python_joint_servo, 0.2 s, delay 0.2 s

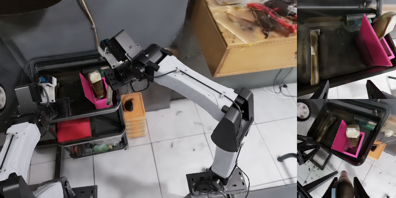R joints 45 104 103 -52 -3 16, 327 76 252, 38 48 -79, 55 -81 -22, 27. L joints 9 66 40 -21 17 5, 322 269 138, 67 -19 -71, -11 -98 15, 61. Camera -121 18 848, 52 -8 -85, -12 -99 2
right.servo_j([0.789, 1.810, 1.799, -0.909, -0.060, 0.278])
right.gripper.move(0.027)
left.servo_j([0.149, 1.159, 0.690, -0.370, 0.292, 0.085])
left.gripper.move(0.061)

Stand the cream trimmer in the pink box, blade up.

right.servo_j([0.880, 1.886, 1.811, -0.782, 0.296, 0.442])
right.gripper.move(0.000)
left.servo_j([0.202, 1.489, 0.917, -0.479, 0.132, 0.120])
left.gripper.move(0.062)
